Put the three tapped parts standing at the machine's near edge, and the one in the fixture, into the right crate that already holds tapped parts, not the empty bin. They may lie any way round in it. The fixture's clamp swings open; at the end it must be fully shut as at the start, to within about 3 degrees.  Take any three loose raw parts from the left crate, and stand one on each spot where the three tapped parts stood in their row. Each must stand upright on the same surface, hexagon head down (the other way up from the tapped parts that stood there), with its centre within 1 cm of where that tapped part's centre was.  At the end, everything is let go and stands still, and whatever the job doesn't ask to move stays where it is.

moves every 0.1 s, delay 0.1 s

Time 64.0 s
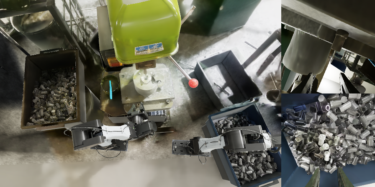C571 R643802277519598500512497401031 L484773330495535593414546478046

R445475555495471492500 L435484531495469464500
R446473553499472488500 L432488525496469463500
R446472552502472486500 L436485521499470461500
R444473552507473484500 L442476516504471459500
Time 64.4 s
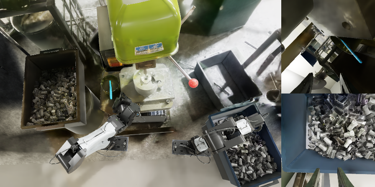C571 R623795297527596507545493411031 L456768339470545584451569446046

R444473552511475483500 L446468514509472458500
R442474550515476485500 L448461512514473457500
R441475548518477487500 L449457510517474458500
R438476545519477490500 L449456510519476459500
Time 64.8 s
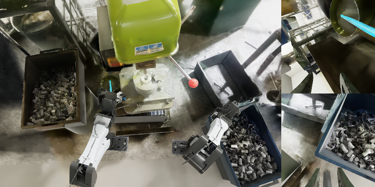C571 R602787315536587533573496431031 L432759341457552574505583445046

R435477543518477493500 L449455511521477460500
R434477538517476494500 L445463511521479461500
R433476535516476494500 L442474511520480460500
R434472531516476494500 L440490507518482459500
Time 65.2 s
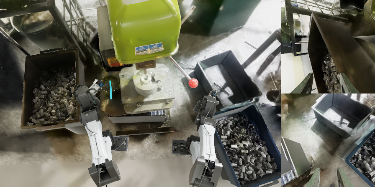C571 R578779330525575561592502461031 L407748341451555568552581472046

R435468530516477493500 L440499505519484459500
R438460527518479493500 L444514500519486458500
R440453527519480494500 L448522496520487458500
R443441527522482496500 L460533499518491458500
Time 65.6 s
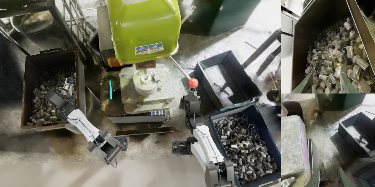C571 R554770339506561579600501491031 L383757336461567563587550500046

R443431529525483498500 L469541504516494459500
R452450532520488498500 L486536517512500470500
R461472536514493498500 L496528526507504480500
R475493531507498498500 L502515527505506489500
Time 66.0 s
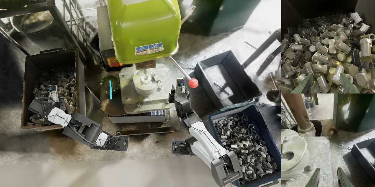C571 R537756350492541591600503508031 L375775336484573566599512510046

R482503524503500497500 L500508524503506494500
R489493515504500499500 L503504518502505497500
R493486509504500499500 L504501513502504498500
R495482506504500500500 L505500509501503499500
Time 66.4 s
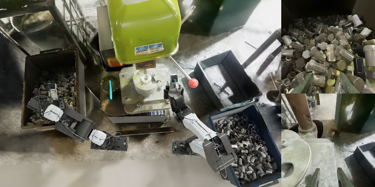C571 R534762355492543590600500509031 L374777340489573568599507508046

R495481506505500500500 L504500509501503499500
R495481506505500500500 L504500509501503500500
R495482506504500500500 L504499508501503500500
R496485504504500500500 L503499506
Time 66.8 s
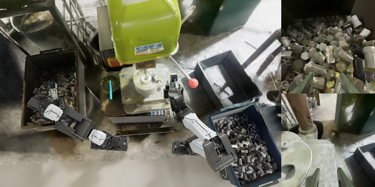C571 R533759356492541591600500509031 L375777341491573568600507506046

R498492502 L501498503
R500497500 L499497502
R500498500 L499497502
R500498500 L499498501
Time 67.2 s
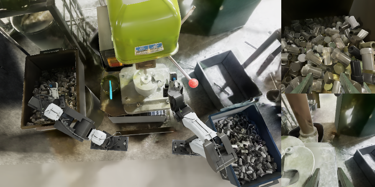C571 R533758356492540591600500509031 L375777341491573568600506506046

R500498500 L499498501
R500498500
R500498500
hold
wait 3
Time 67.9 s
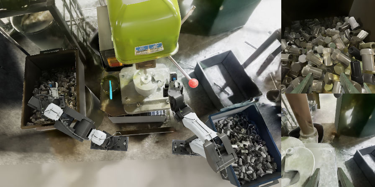C571 R533757356492539592600500509031 L375777342491573568600507505046

hold
R498501501499500500495 L500500502499500499495
R496502501499499500495 L500501504497499498495
R492502502499499500490 L501505507495499496490
R489504503499498500490 L503510507492498494490
R488506505499498500490 L501514505492498494490
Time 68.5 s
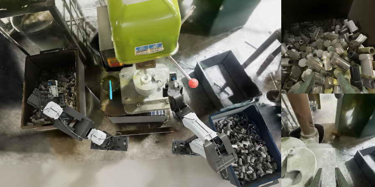C571 R531757356490539592599500510019 L376776345494574567600504504035

R489508505499499500491 L499514504494498496490
R485508500498506500492 L498515502495499497490
R481506496498512500494 L500515502495499496493
R481504494499523500495 L500513502496499497500
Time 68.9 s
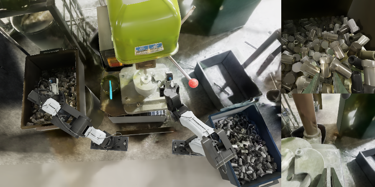C571 R527758357495539592600497507004 L376779347497577564600501503023

R478504493499530502500 L500513503496500498500
R480502496501534504500 L500513503497500498500
R485498499504536507500 L500513503497500498500
R492495503508535508500 L500513503497500499500
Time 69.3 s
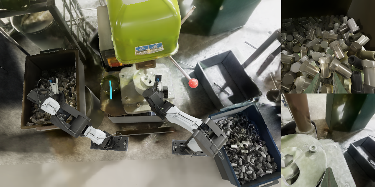C571 R517760354520545587598490483000 L376779347498577564600500503022

R496493506511534508500 L500513503497500499500
R496494508512530508500 L500513503497500499500
R493495510512526509500 L500513503497500499500
R492496510512520509500 L500513503497500499500
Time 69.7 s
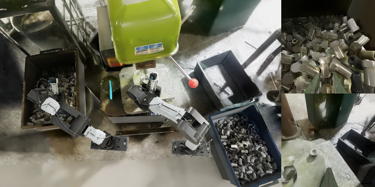C571 R515759355546543578589487455000 L376779347498577564600499503022

R492498509512515509500 L500513503497500499500
R495500506510509507500 L500513503497500499500
R495501505508505505500 L500513503497500499500
R495501504506503503500 L500513503497500499500
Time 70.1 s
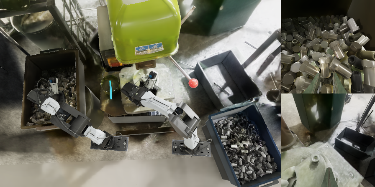C571 R514758356552541575584495445000 L376779347498577564600499503022

R495501504505502502500 L500513503497500499500
R495501504504502501500 L500513503
R495501504504502501500 L500513503497500499500
R495501505504502501500 L500513503
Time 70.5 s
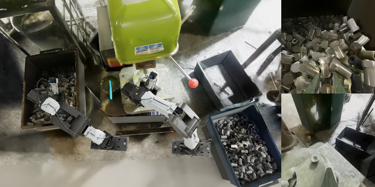C571 R515758356552541575583496445000 L376779347498577564600499503022

R495501504503501502500 L500513503497500499500
R495501504503501502500 L500513503497500499500
R495501504503501502500 L500513503497500499500
R495501504503501502500 L500513503
R495501504 L500513503
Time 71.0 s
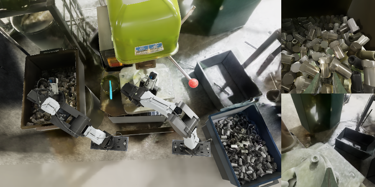C571 R515758356553540575583496444000 L376779347498577564600499503022

R495501504 L500513503497500499500
R495501504 L500508497494498500500
R495501504 L501504492492496502500
R495501504 L501504493492496502500
R495501505 L501503493494497501500
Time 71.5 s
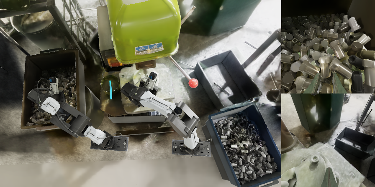C571 R515758356553540575583496444000 L376780347497579561600501504022

R495501504 L501503495496498500500
R495501504 L501503498497498501500
R495501504 L500504499498498501500
R495501504 L500506500
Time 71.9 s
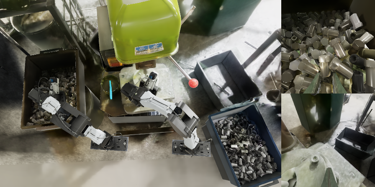C571 R515758356553540575583496444000 L375780346496581559600502505022

R495501505 L501507501
R495501504 L502509502
R495501504 L503509502
R495501504 L504509502
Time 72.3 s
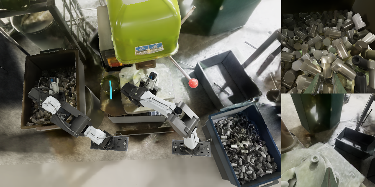C571 R515758356553540575583496444000 L375781346494581559600503506022

R495501505 L505508502
R495501504 L507508501498500497500
R495501504 L507508501499500497500
R495501504 L507508501499501497500
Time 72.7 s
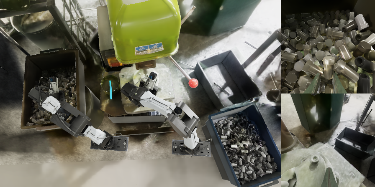C571 R515758356553540575583496444000 L374781347493581559600504507022

R495501505 L507508501499501497500
R495501504 L507508501499501497500
R495501504 L507508500499501497500
R495501504 L507507500499501497500
R495501505 L507507500499501497500
R495501504 L507508500499501497500
R495501504 L507508500499501497500
R495501504 L506505498499501497500
R495501504 L506502495499501497500
R495501504 L507502496499501497500
R495501504 L509502496
R495501504 L509502497
R495501504 L509502497
R495501505 L510503497
R495501504 L510503497
R495501504 L510503497499501497500
R495501504 L510502497
R495501504 L510503497499501497500
R495501505 L509502497
R495501504 L508502497
R495501504 L507502498
R495501504 L503500500
R495501504 L503500500
